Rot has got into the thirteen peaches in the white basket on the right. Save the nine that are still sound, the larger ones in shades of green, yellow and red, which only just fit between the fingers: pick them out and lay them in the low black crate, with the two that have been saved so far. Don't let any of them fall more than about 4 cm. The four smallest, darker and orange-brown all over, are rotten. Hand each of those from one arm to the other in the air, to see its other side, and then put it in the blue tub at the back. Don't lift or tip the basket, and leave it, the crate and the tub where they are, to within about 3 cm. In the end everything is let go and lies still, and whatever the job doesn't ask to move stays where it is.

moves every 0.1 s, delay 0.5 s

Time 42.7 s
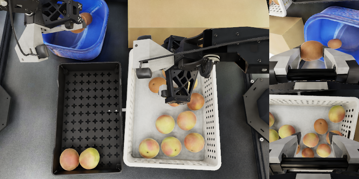C574 R519638296475597504502497600060 L464634337543587523410541514040

R504516508498500487500 L507537507492510508500
R504514507498500489500 L509533501493510506500
R504515506499501493500 L510532499496507503500
R503516505499501496500 L510530500498504501500
R503516504 L509528499
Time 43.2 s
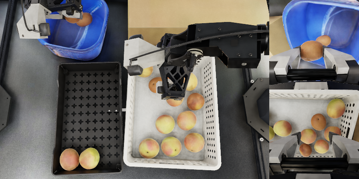C574 R520642299488599502502498600060 L460643347531594512406529516040

R504516504 L507525497499503501500
R505515502 L506521496499503501500
R507512503500501497500 L504515494498503501500
R506513502 L504513492498503501500
R507515501 L503512492498503502500
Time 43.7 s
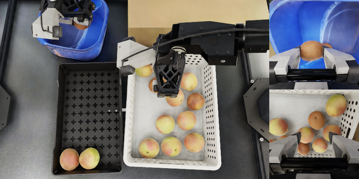C574 R520646301496600501502499600060 L464657349528596506406526522040

R506516501499502497500 L503514492498503502500
R506515501499501497500 L503513492499503502500
R506515501 L504512493499503501500
R507516501 L503512493499503501500
R508514501499501497500 L502511493498503501500
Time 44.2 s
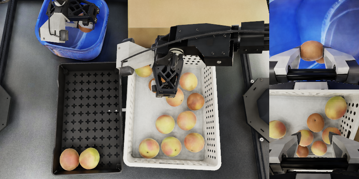C574 R520649301496600501502499600060 L465662350528596506406526522040

R508511500499501497500 L501508492498503502521
R508509501499501497500 L500506491498503502521
R507508501 L500504491498503501513
R507508501499501497500 L501504492498503501500
R506507501 L500505492498503502500
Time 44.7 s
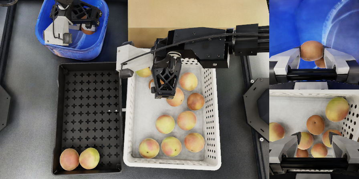C574 R520653301496600501502499600060 L467665350528596506406526523041

R506506501 L500503494
R504504501 L500502496
R502502500
hold
hold
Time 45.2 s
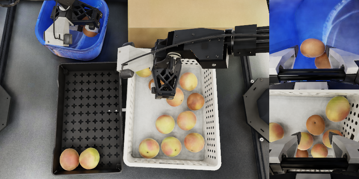C574 R521654301497600500503500600060 L467666349528596505406526524060

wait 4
R499509500 L497491500
R498519500 L495481500501499499500
R498524501 L492467499
R498525502 L489458500501497499500
R498518502 L489467500500497500500
R499515501 L489466502501496499500
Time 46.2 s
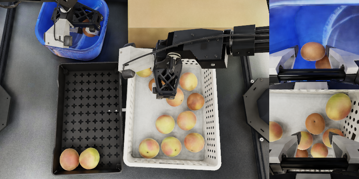C574 R522656302499600500503500600060 L466667347526596503406525525060

R499514500 L488461504501496498500
R500511501 L491464505502496498500
R499508501501501501494 L493464501505493495500
R500507501501501500494 L495461495508490491500
R500505501500501500488 L500465483509491489500
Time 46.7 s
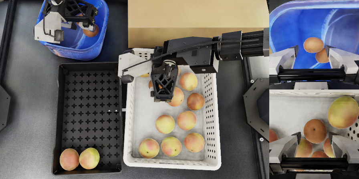C574 R521665302499600500503500600060 L463655345526597503406524525060

R499503500500500500488 L506472471509494488500
R500501500500501500488 L508482472506497490500
R499500500500501501488 L509488470505498490500
R500500501500500500488 L510491468505498488500
R500500501500500500488 L511493471505499490500
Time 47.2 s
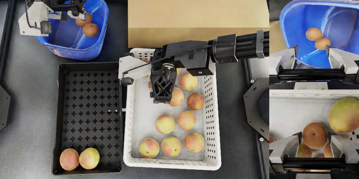C574 R521669302499600500503500600052 L460639344533594513406531517060

R499500501500501500488 L511493470504499489500
R500500501500501500494 L512493468504499487500
R500500501500500500494 L510493473503500488500
R498490501500500501494 L510494471501501488500
R497482501500500500504 L512493469500500486500
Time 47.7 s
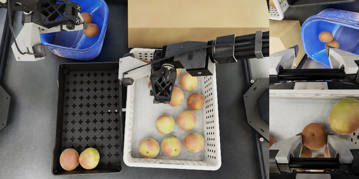C574 R521669302499600500503500600042 L465633329547586522412544518060

R497482501 L510495476500500489500
R493469502 L509495477499502490500
R492458501501500503500 L509495477498502489500
R493458501501500504500 L509496478497501489500
R491457499502501510500 L511495473496502487500
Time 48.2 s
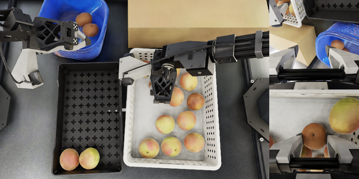C574 R522669302501600500503500600041 L470630316562575524421559519060

R490455498503502516500 L511495469495503486500
R488455491504501521500 L513493465493504485500
R488459486504500522500 L514492464493505485500
R484465478503497523500 L514492466492504485500
R481469473502496524500 L514492466491504485500
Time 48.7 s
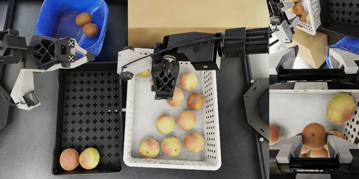C574 R522657302499600500504500600041 L474628305574564520433571520060

R479473471501496524500 L517495469490504485500
R479476470501495523500 L521499470489503486500
R480479471500495522500 L525502478489502487500
R483481474499496519500 L524504486490501489500
R485482479499497516500 L522504492492500491500
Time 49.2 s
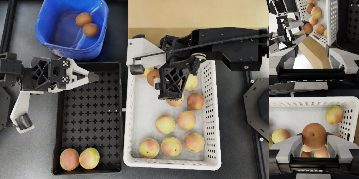C574 R516641297468595505505496600041 L480623289588547507453587516060

R490487486499498511500 L515502497495499494500
R492489488499498509500 L514500498497499496500
R493489488499498508500 L514498501497499497500
R493489487499498508500 L514497501498499497500
R493490488499498508500 L512497501498499497500
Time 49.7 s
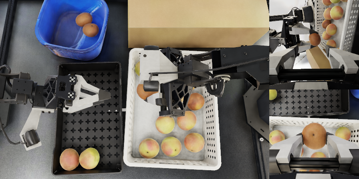C574 R508634287442582503501497600041 L489624280595531498469595505060

R494490489499499508500 L511498501498499497500
R494490489499499507500 L511497501498499497500
R494490489499498507500 L512497501498499497500
R494490490499498506500 L510497501498499497500
R496492493500498504500 L508495501498499497500
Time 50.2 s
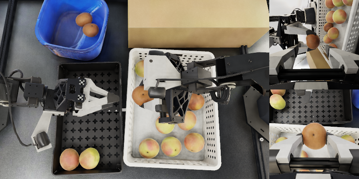C574 R505631283434576501499498600041 L493626279596529498471596502060

R498493494500498503500 L505496501
R498494495500499503500 L505494501498499498500
R499494495 L504495500
R498493495 L504496500
R498493495 L503497501
